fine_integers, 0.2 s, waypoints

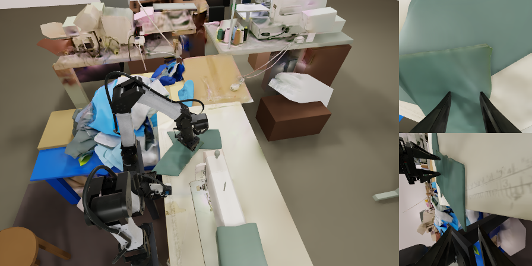R 95 86 20, 48 70 -53, -22 -49 -84, 43. L 293 209 17, 9 7 -99, 53 -85 -2, 46. Camera 146 -442 875, 20 64 -75, 96 -29 0
9488,8582,1978,-20884,5384,-4102,4265,29275,20930,1724,-29702,-8568,-1597,4639

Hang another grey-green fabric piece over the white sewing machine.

10385,9151,876,-20807,5200,-4376,4403,29152,19148,1035,-29899,-8644,-1434,4528
